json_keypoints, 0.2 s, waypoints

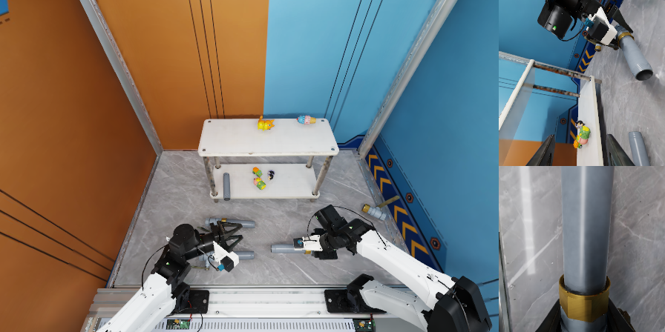R 159 -179 79, 14 26 -95, 99 4 15, 41. L 174 94 200, 39 -91 -14, -34 0 -94, 50. Camera -124 53 893, 65 1 -76, 0 -100 -1
{"right": {"points": [143.0, -210.3, 193.3, 129.5, -179.6, 74.1, 189.4, -177.4, 83.4]}, "left": {"points": [127.2, 203.9, 216.1, 161.5, 94.2, 166.9, 185.5, 94.5, 232.5]}}

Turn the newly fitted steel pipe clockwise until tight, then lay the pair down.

{"right": {"points": [135.4, -229.2, 159.9, 139.2, -210.1, 41.1, 159.0, -209.4, 43.5]}, "left": {"points": [137.2, 202.0, 218.7, 189.0, 96.5, 175.9, 220.1, 110.2, 237.5]}}
